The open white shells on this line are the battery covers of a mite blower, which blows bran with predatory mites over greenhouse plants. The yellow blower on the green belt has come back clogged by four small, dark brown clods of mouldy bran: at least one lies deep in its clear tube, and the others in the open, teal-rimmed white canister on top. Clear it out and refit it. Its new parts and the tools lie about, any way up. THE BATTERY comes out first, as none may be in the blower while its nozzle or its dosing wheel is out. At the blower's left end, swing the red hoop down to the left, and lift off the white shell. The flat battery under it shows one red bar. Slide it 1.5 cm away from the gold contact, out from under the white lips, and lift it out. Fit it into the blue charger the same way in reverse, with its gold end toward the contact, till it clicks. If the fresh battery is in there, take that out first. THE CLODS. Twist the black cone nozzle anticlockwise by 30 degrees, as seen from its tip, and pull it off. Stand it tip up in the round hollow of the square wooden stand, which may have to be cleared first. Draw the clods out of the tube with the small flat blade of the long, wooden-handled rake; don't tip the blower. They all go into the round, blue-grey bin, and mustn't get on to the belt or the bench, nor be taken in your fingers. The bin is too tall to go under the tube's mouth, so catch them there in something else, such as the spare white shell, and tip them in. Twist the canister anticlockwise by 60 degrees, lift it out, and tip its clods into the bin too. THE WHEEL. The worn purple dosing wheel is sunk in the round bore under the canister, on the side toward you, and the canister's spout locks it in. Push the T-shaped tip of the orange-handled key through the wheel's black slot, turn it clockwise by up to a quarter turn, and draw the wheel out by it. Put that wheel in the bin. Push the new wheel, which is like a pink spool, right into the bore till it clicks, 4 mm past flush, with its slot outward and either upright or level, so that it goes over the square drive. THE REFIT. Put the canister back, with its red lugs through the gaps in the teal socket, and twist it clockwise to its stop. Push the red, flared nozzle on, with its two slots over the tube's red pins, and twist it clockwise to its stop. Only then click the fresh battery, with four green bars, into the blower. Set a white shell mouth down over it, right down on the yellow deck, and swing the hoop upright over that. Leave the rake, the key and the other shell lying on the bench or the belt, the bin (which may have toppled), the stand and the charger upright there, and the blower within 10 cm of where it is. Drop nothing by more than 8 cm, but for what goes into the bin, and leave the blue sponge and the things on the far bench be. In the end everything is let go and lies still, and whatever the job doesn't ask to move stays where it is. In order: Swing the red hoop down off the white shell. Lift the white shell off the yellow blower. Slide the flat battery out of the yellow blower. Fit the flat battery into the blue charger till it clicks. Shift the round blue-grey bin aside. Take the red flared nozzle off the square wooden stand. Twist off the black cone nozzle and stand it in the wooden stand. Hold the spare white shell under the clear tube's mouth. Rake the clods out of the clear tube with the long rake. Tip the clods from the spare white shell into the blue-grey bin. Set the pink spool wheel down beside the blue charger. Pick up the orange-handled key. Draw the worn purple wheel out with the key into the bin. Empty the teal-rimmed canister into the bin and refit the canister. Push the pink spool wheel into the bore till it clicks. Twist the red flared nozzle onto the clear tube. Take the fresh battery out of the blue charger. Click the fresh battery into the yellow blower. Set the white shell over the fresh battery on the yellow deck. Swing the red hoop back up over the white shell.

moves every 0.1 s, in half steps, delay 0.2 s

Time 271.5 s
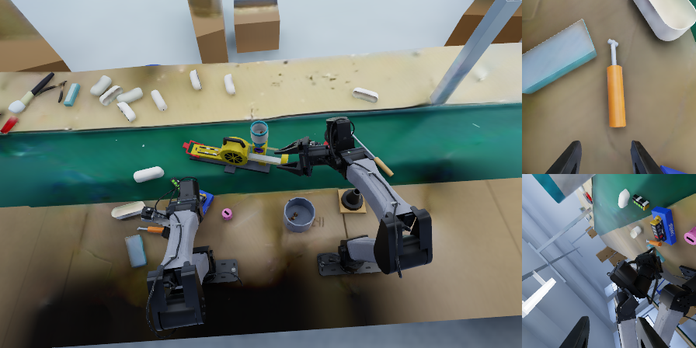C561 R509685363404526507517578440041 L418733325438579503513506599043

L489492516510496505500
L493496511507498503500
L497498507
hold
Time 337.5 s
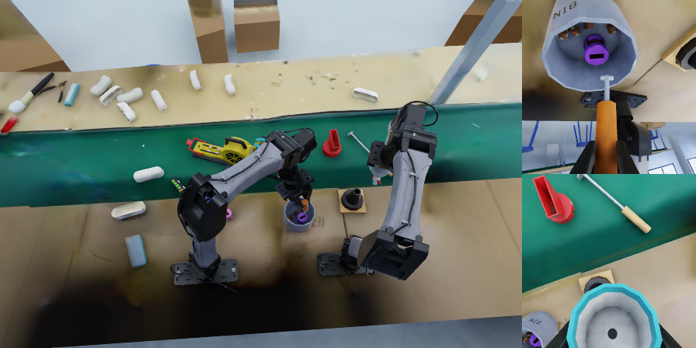C561 R586688361511593535596499471056 L530706335538587469583483553018

L482482527548496518490
L469492526567496525490
L465484523582500523490
L456490524587500525490
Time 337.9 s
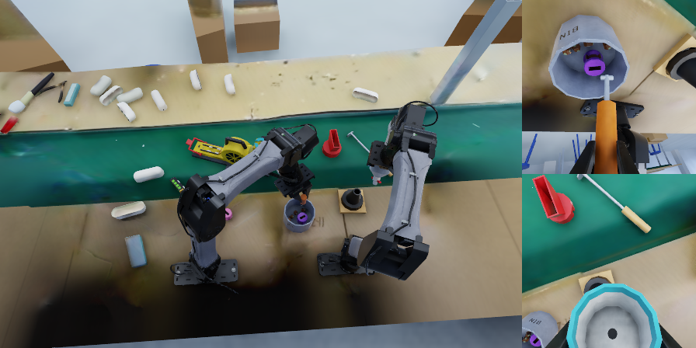C561 R586688361511593535596499471056 L528704339532593481584482551018

L449500531590498525490
L447516536591498527490
L447522536591498527490
L451526534589500524490
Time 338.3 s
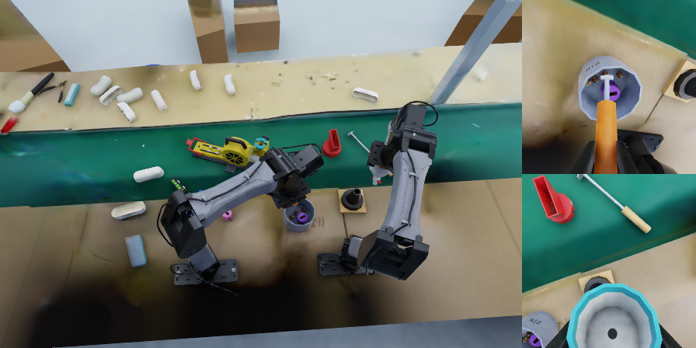C561 R586688361511593535596499471056 L521704338519598510589479540018

L456528531590502521490
L462536525590504518490
L468538521593504514490
L474544515590506509490
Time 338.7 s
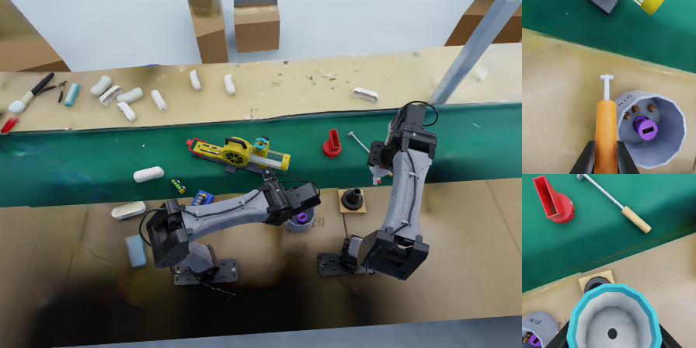C561 R586688361511593535596499471056 L510713337502590543595486527018

L478546511587508506490
L484548508575510504490
L488552503560510503490
L496546505541508499490
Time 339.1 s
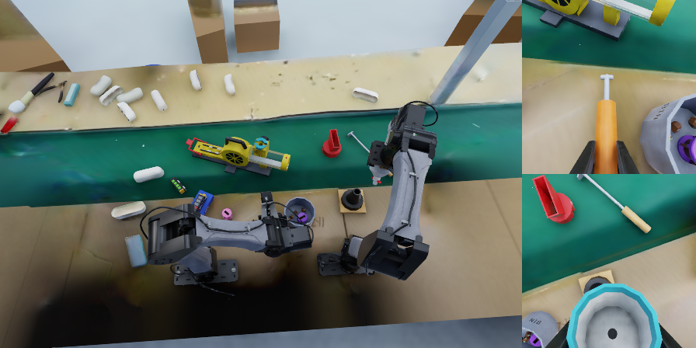C561 R586688361511593535596499471056 L502728335494566575599496512018

L502544503526506493490
L504530507518502491490
L503522505514502492490
L500514504514502492490
